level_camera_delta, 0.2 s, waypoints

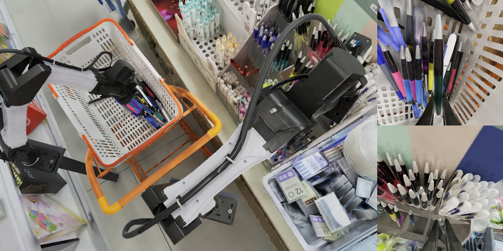R 252 545 238, 68 59 44, 67 -24 -70, 8. L -332 1006 452, 22 94 25, 64 -33 69, 10. Camera 900, -11 95 29, 99 11 0

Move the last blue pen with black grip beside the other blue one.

R488455511511510502494 L493483486498500501493
